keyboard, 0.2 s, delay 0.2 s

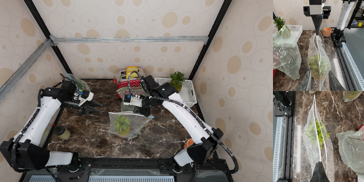R -9 588 341, -56 83 2, 5 1 100, 0. L -202 555 341, 93 37 -3, -3 0 -100, 32. Camera 878, -1 77 64, 100 1 0

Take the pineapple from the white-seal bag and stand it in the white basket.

R> a1 f14
